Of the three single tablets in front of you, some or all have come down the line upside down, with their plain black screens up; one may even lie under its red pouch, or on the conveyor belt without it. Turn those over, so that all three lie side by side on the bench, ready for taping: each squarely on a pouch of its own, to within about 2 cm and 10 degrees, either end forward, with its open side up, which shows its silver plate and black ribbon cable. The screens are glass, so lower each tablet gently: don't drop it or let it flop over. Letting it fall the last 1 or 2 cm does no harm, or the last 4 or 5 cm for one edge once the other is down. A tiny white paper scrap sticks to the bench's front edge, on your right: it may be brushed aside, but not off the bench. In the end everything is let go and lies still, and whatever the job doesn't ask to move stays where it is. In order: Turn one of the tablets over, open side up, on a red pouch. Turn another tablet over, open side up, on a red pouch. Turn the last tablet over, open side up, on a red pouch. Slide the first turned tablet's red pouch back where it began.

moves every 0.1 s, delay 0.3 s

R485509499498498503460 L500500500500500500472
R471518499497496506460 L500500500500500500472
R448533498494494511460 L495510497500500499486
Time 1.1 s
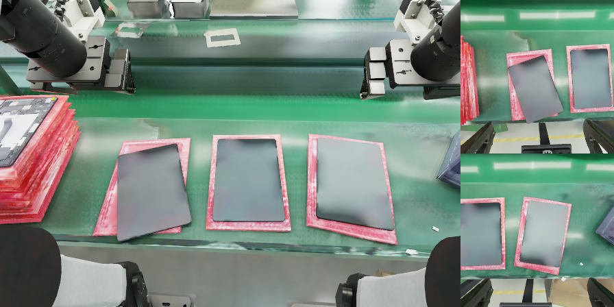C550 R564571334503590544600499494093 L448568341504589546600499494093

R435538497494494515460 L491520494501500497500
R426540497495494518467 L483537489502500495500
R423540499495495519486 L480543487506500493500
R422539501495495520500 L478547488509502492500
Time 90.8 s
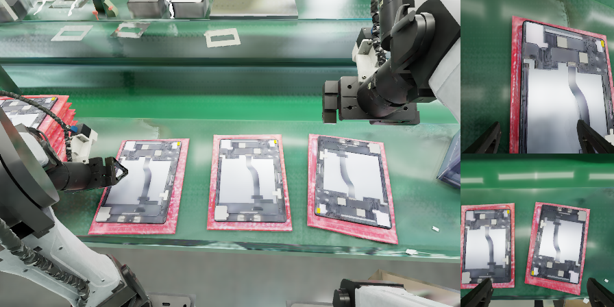C550 R553585338503585552600501493093 L425635347526578557595469498080

L494491502500499504500
L494491502501499504500
L495492503501499503500
L497496502
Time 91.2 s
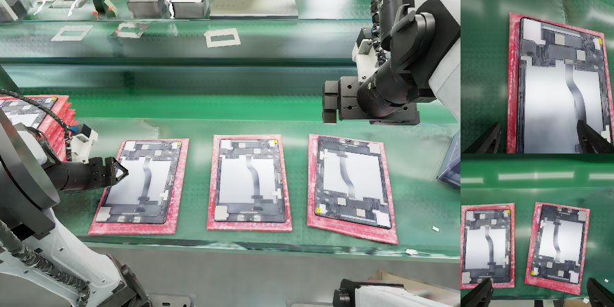C550 R553585338503585552600501493093 L425635346527579555595468498080

L499500500
hold
hold
hold
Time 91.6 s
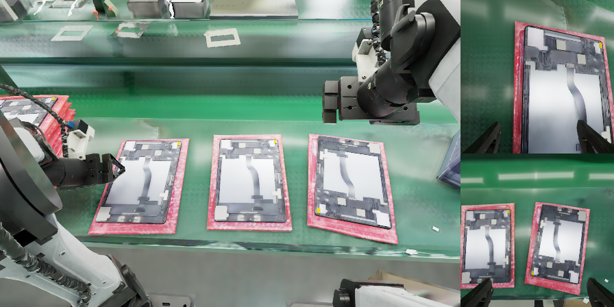C550 R553585338503585552600501493093 L424632346524579556596472498080

L503484500500500500513
L505466500500500501513
L508437500500501502507
L511418500
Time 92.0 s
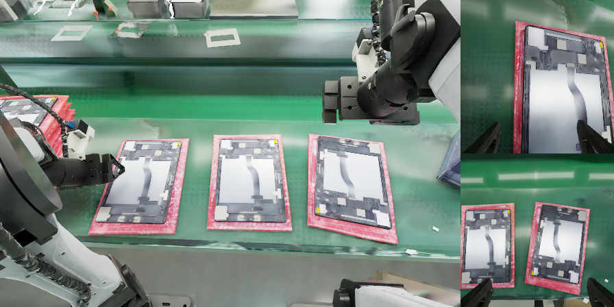C550 R553585338503585552600501493093 L424632346524579556596472499083

L517411496498500500500
L521414490494500498500
L530423486491499498500
L535428485490499499500
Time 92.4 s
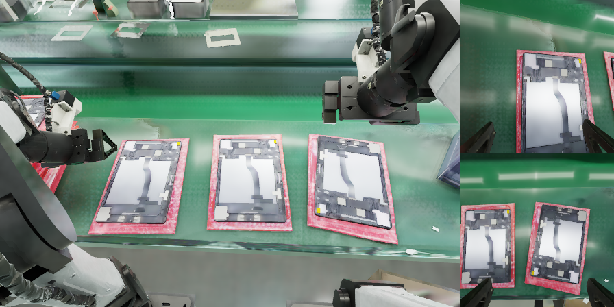C550 R553585338503585552600501493093 L423610349520578560598478496093

L557454482490499504500
L572476481490499509500
L573504481490498511500
L557517487492494513500
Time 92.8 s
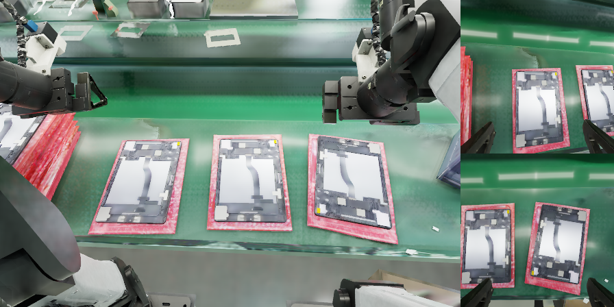C550 R553585338503585552600501493093 L431580350517578561598484493093

L525532494493489510500
L506537501496487508500
L492525506500488505500
L493510509503492503500
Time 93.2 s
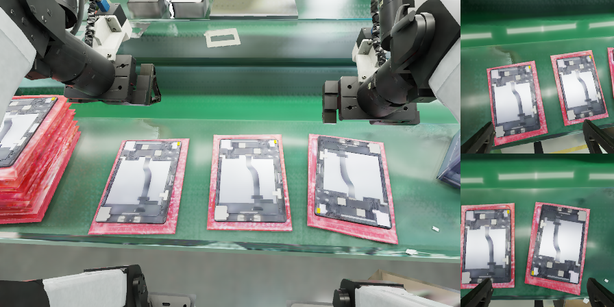C550 R553585338503585552600501493093 L459576343515583554598494482093

L496498510505495501500
L498499509504497501500
L499500507503497501500
L500500506502498500500
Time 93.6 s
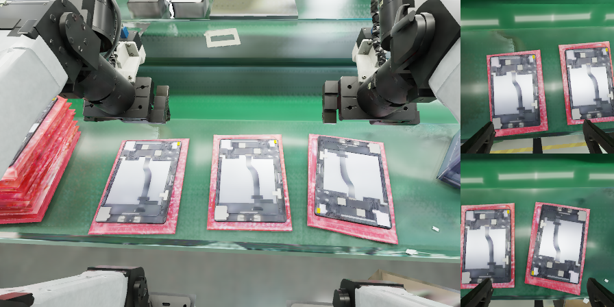C550 R553585338503585552600501493093 L459584342506586550600498491093

L500501505
L500502503
L500503501
L500503500
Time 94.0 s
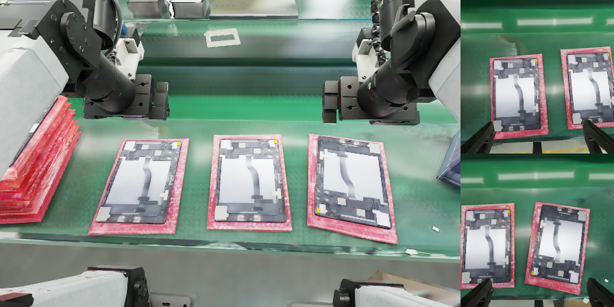C550 R553585338503585552600501493093 L458583344504585553600499493093

L500502500
hold
hold
hold
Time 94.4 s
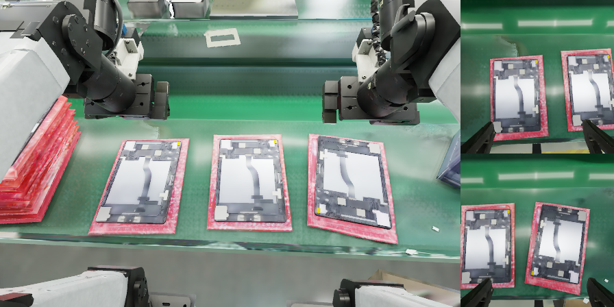C550 R553585338503585552600501493093 L458584344504585553600499494093

hold
hold
hold
hold
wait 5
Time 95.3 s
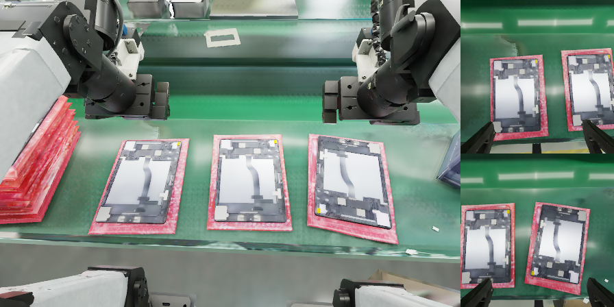C550 R553585338503585552600501493093 L458584345504585553600499494093

done
